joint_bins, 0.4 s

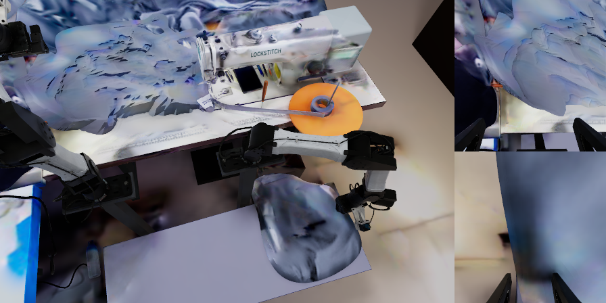R joints -115 176 104 -21 0 63, -172 -609 17, 2 4 -100, -4 100 4, 44. L joints 14 76 98 -83 7 12, 277 286 643, 49 -1 -87, -1 -100 0, 95. Camera -378 -63 1145, 45 -12 -88, -25 -97 0

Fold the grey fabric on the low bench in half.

128 129 128 127 127 128 0 128 128 128 128 128 128 255
